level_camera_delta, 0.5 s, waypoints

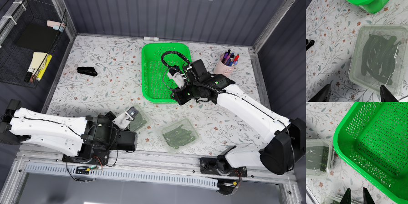R 105 684 403, -48 82 32, 76 20 62, 15. L -126 707 288, 7 73 68, 68 45 -57, 67. Camera 854, 2 88 48, 100 -2 0

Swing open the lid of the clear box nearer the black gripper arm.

R425537466474481504499 L495515428492517517499
